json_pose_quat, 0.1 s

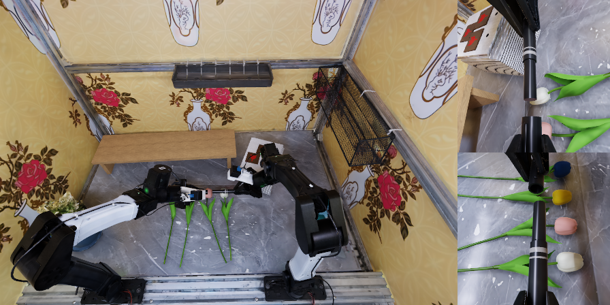R 302 -123 141, 2 76 -65, 100 -2 0, 15. L 297 17 142, 33 -78 -53, -82 3 -57, 15. Camera -132 -97 878, 64 0 -76, -2 -100 -2
{"right": {"position": [0.302, -0.123, 0.141], "rotation": [0.290, -0.649, -0.637, -0.299], "gripper": 0.015}, "left": {"position": [0.297, 0.017, 0.142], "rotation": [0.105, 0.510, -0.711, 0.473], "gripper": 0.015}}

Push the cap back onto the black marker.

{"right": {"position": [0.300, -0.120, 0.141], "rotation": [0.309, -0.644, -0.631, -0.303], "gripper": 0.000}, "left": {"position": [0.299, 0.015, 0.138], "rotation": [0.102, 0.516, -0.706, 0.474], "gripper": 0.000}}
